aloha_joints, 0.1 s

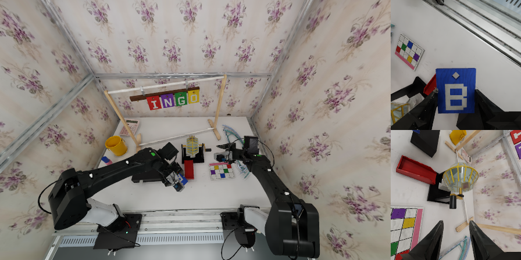R joints -4 72 42 -19 -49 -98, 311 -201 173, 50 72 -49, 66 5 75, 46. L joints -47 91 64 -49 22 95, 178 24 110, -11 -43 -89, -60 74 -29, 63. Camera -56 -60 791, 64 -2 -77, -2 -100 1
[-0.817, 1.582, 1.123, -0.859, 0.388, 1.653, 0.69, -0.076, 1.252, 0.737, -0.324, -0.860, -1.711, 0.50]

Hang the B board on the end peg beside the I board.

[-0.725, 1.409, 0.997, -0.662, 0.460, 1.513, 0.57, -0.071, 1.255, 0.715, -0.314, -0.854, -1.690, 0.49]
